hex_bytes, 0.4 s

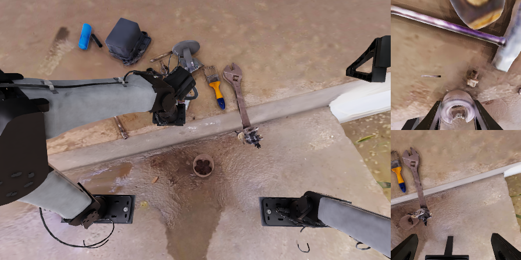R 351 255 224, 0 89 45, 100 1 -2, 90. L -84 539 252, 0 98 19, 100 0 0, 39. Camera 786, 0 93 37, 100 1 0

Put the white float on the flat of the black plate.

80080080080080080003E9F077C6007BF82374D9D6
